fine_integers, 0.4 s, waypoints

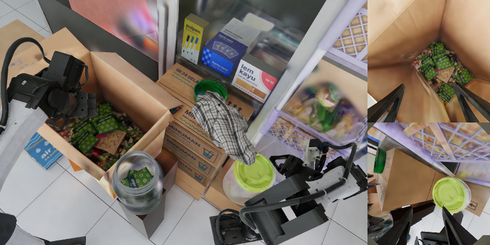R 161 -415 560, 71 28 -64, -29 -72 -63, 55. L 363 188 665, 48 7 -88, 1 -100 -8, 92. Camera -81 -10 1297, 49 -15 -86, -16 -98 8
16059,-41459,55965,-23460,7161,-8920,5470,36313,18782,66484,-29686,144,-7530,9180

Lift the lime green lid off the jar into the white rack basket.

11104,-44346,46505,-19346,8550,-7933,4519,39775,14106,57562,-29018,-3070,-7555,9180
